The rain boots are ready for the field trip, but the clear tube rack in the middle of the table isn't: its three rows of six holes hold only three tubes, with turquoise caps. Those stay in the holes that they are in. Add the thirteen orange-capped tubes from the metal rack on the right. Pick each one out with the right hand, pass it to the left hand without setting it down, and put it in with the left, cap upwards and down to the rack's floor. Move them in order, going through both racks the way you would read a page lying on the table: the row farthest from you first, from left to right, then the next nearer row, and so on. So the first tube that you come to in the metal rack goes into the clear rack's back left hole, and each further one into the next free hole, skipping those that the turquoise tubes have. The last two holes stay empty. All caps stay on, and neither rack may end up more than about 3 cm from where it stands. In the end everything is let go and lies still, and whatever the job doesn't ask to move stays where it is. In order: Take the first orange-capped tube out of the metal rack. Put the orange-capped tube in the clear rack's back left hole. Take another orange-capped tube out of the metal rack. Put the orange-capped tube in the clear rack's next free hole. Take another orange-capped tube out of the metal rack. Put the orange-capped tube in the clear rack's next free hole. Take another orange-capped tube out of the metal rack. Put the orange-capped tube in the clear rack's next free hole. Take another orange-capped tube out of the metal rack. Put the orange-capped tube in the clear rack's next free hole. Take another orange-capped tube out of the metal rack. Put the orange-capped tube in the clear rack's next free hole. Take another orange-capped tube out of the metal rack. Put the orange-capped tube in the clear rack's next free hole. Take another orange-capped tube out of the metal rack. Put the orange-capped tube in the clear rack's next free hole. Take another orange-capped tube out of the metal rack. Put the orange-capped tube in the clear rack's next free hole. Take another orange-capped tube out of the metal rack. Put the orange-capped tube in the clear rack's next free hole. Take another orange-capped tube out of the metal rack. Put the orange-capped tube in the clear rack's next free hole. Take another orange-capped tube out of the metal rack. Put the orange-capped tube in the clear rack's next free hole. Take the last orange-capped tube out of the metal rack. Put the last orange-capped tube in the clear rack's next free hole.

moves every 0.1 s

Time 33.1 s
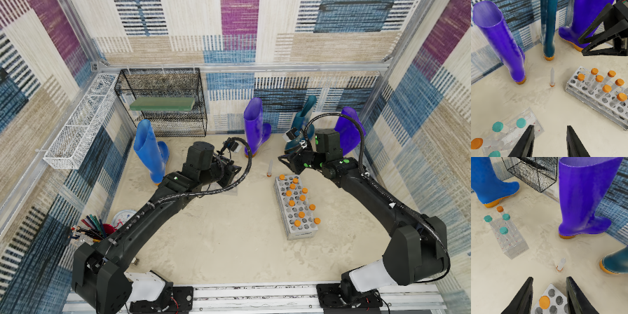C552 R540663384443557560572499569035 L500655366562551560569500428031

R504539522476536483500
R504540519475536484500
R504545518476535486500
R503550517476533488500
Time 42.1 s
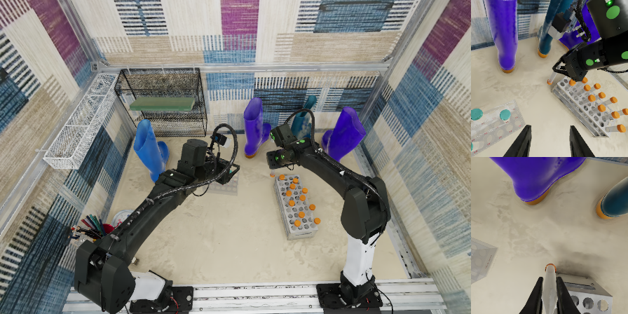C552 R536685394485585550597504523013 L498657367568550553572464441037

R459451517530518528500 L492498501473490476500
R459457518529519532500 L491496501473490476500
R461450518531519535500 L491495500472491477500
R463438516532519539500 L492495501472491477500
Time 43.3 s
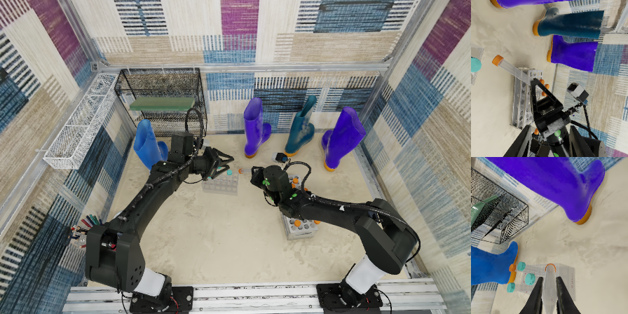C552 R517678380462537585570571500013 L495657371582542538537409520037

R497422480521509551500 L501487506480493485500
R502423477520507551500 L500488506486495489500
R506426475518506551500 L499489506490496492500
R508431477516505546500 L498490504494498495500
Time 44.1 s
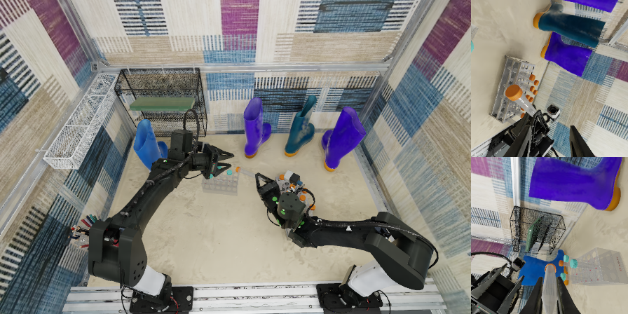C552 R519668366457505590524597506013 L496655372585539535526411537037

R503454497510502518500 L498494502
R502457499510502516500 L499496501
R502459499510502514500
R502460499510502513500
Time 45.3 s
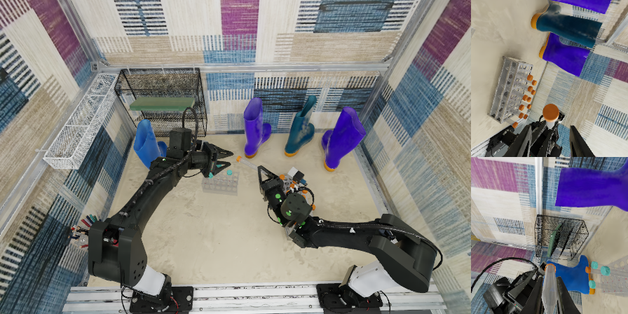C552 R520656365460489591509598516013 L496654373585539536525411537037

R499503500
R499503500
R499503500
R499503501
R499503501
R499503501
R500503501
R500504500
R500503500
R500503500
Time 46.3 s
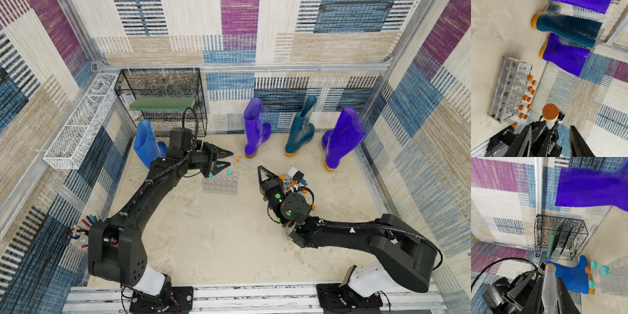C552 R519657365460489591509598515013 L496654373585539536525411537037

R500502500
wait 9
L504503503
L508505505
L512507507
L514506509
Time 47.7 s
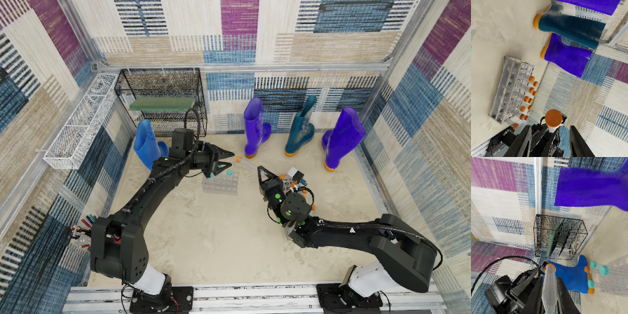C552 R519657365460490591509598515013 L497656374585539535525411538037

L514503509
L512501509
L508499508502498499500
L506497507502498499500
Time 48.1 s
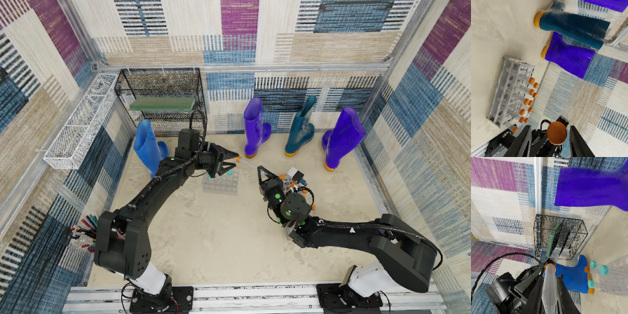C552 R519657365460490591509598515013 L501658375585540534526411539037

L503496506502498499500
L502496504502498499500
L502496504
L502497503
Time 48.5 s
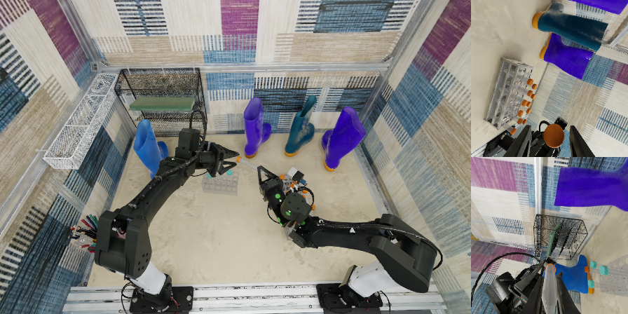C552 R519657365460490591509598515013 L501658376585539535525411539037

L502497502
L502498502
hold
hold
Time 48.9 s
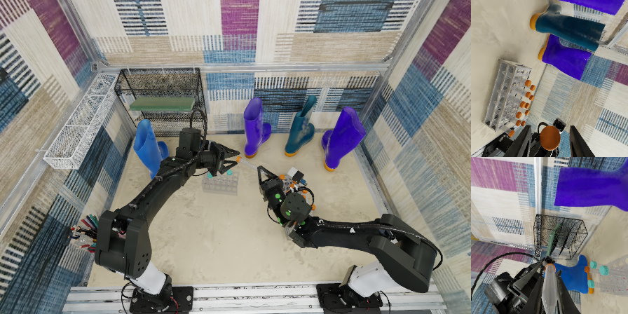C552 R519657365460490591509598515013 L501657376585538536524411538037

hold
hold
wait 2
L501501498500500501494
L502501497500500501494
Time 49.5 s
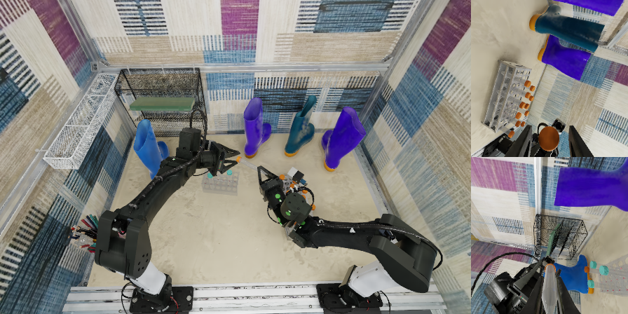C552 R519657365460490591509598515013 L502657376585538537524410538034

L502501497500500500494
L500501498
L499501498
L499502498
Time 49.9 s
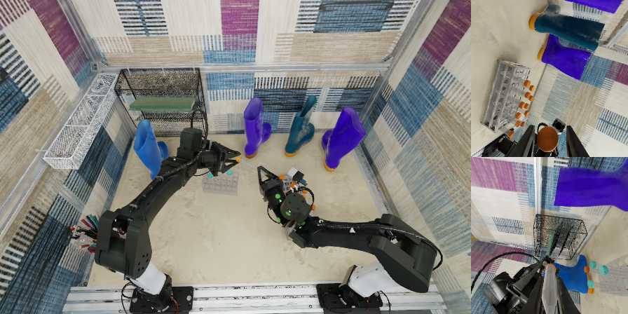C552 R519657365460490591509598515013 L502657376585538537524410537030

L499502498
L499501498
L499499499
L499498499
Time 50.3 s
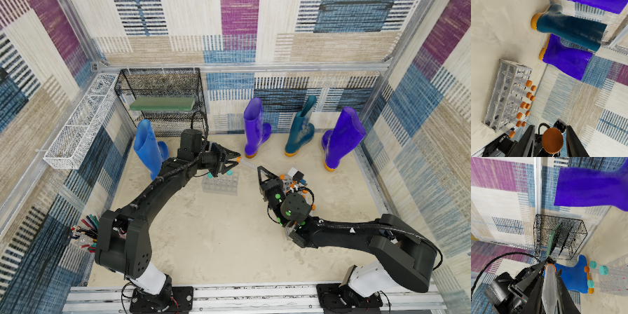C552 R519657365460490591509598515013 L502658376585538536524411538030

L499497499
L499497499
L499497499
L499498499
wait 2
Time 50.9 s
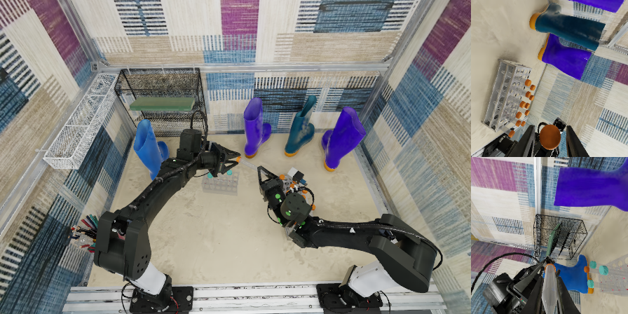C552 R519657365460490591509598515013 L502658376585538537524410537030

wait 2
L500500500500500501494
L500500500500500500494
L500500500500500500488
L500500500500500500488
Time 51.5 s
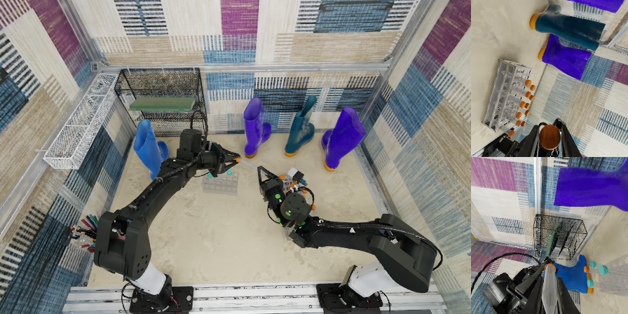C552 R519657365460490591510598515013 L502658376585538537524410537021

L500500500500501500488
L500500500500500500489
L500500500500501500494
L501500500500501500494
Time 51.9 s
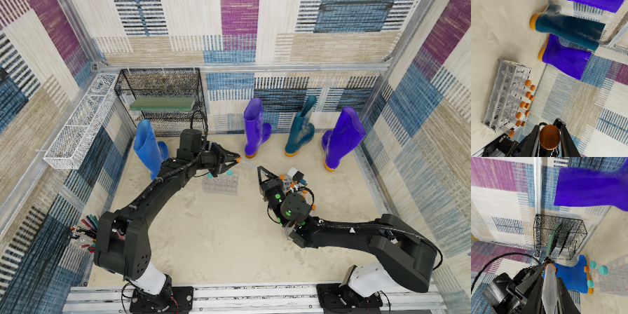C552 R519657365460490591510598515013 L502658376585538537524410537020

L500500500500501500494
L501500500500501500504
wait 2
R500500500500500500519
R500500500500500500519
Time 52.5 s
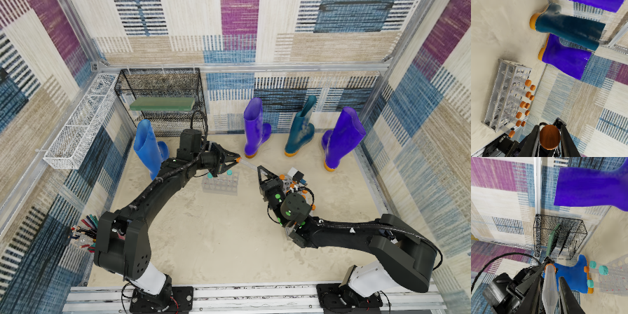C552 R519657365460490591510598515025 L502658376585538537524410537020

R500500500500500500513
hold
R508501493 L501500500
R515502485
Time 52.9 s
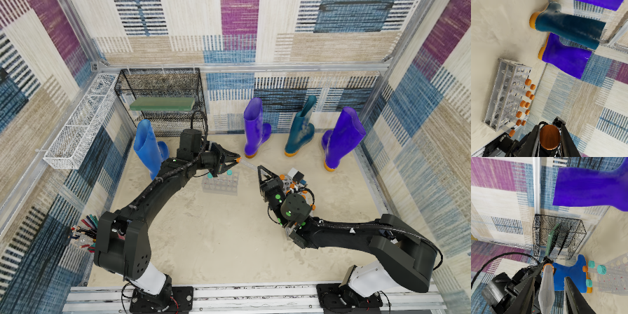C552 R520659365459491591511598514031 L502658375585538536524410537020

R524503476499501499500 L495501504
R528499472499501500500 L490501507500500501500
R523504478493504494500 L489500509506501504500
R517510487486508488500 L487501510511502507500
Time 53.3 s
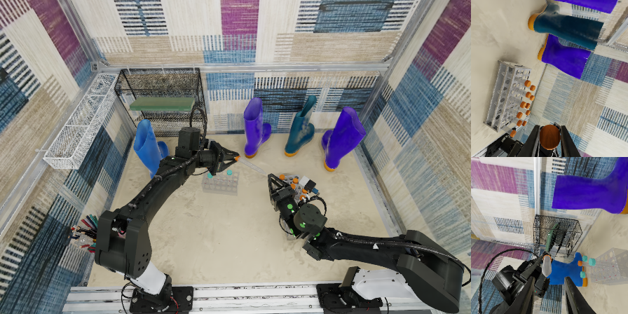C552 R528658356460493591512598513031 L501657377585538536526409534020

R514514494479512481500 L486502511518504512500
R515515498474516477500 L485501513524505516500
R519514502473519474500 L482501515528506519500
R523518503472520471500 L480502515530505521500
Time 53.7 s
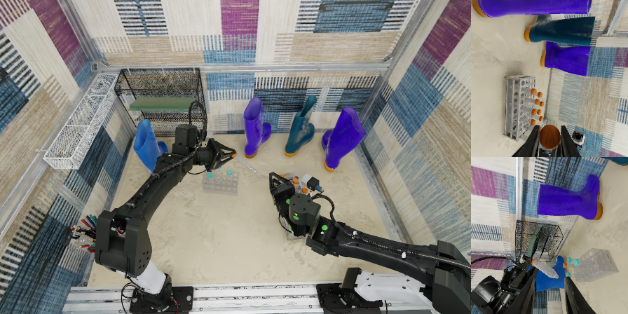C552 R530656357472517594527596491031 L498655379583539539538408510020

R526523505473521468500 L479502516530505522500
R527527506474521466500 L478503516529505523500
R528527507477521464500 L478501516529505524500
R531523508480521464500 L477501516529506524500
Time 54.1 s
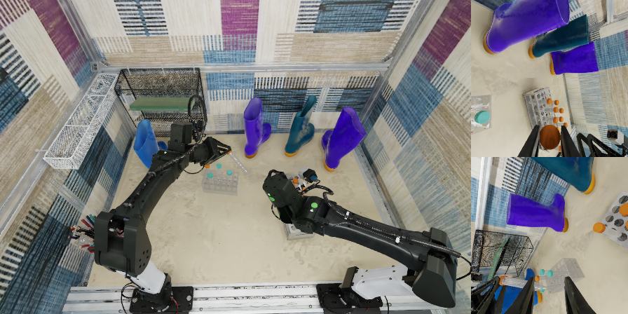C552 R531660360495544590548580463031 L493654383579542545554418480020

R531518510483520464500 L477503516529506525500
R533514512486520463500 L476503516528506526500
R532512513489518462500 L476503515527506527500
R531510513490516461500 L476502514527506527500
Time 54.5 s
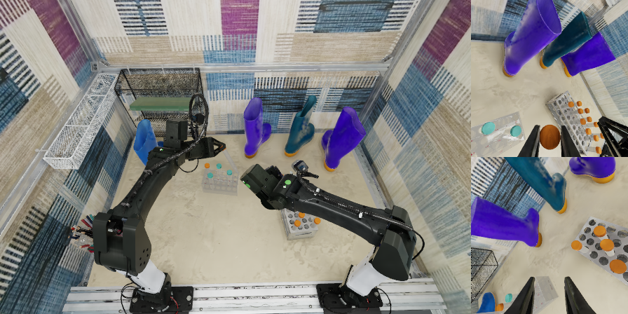C552 R535665366524554580562555444031 L488653386574544551567441455020

R529509512492514460500 L476502514526507527500
R527507512494512460500 L475502513526507528500
R524507510495509459500 L475501513525507528500
R522507509496507459500 L475501513524507529500
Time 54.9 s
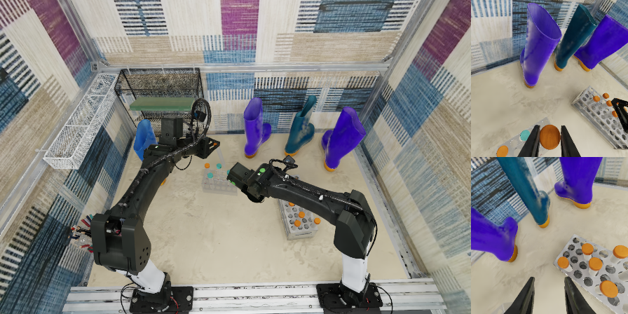C552 R538672371549549572570527433031 L482652389568547556572472436020

R518506507497505462500 L478503512520506525500
R515505506498503466500 L480504511517504521500
R512504503500501476500 L485513508510502514500
R511504502502500484500 L488520506505499509500
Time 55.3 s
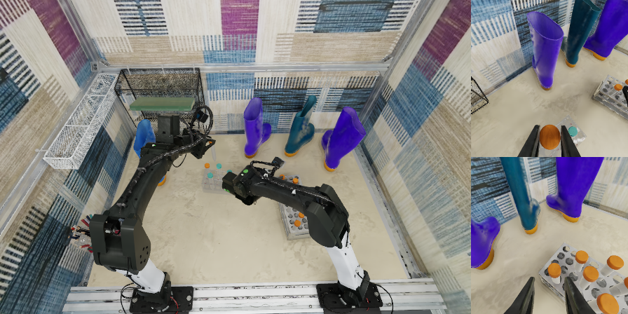C552 R539679373563539568572506430031 L479651391564548560570496429020

R509501501502499489500 L491520504502498505500
R509502501502499490500 L492518504500497503500
R507499501502500492500 L493508505501497502500
R506497502502500493500 L493504505501497502500
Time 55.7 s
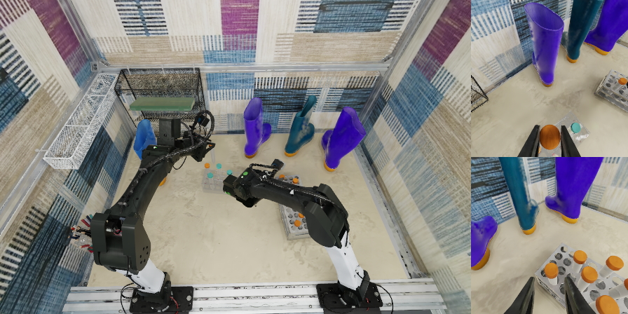C552 R540680373563537568572504431031 L478655391563550559569497428020

R506495502502500493500 L493505505501497502500
R506495502502499493500 L493505505501496501500
R505495502502499493500 L494505504501497501500
R505495501502499492500 L495505503
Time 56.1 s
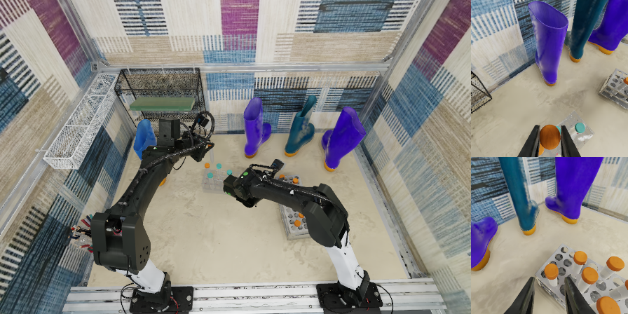C552 R540680373564536568572504431031 L477656392562550561571499429020

R505495501501500493500 L497502501
R504497500500500494500
R503498500500500497500
R501497500
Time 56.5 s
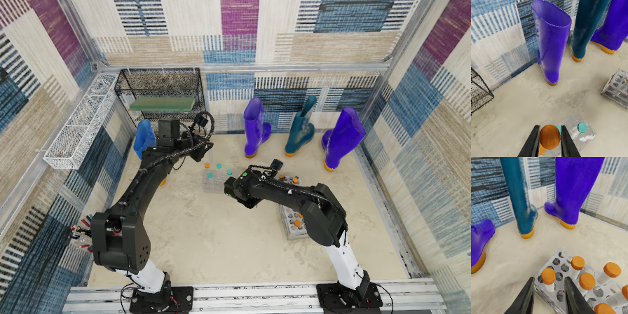C552 R542680373565532569572500431031 L476656393561550562571500430020

R500497500
R500498500
R500498500
R500498500
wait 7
R499509501 L501509502502500499509
R499520502502500503500 L501520505504500498500
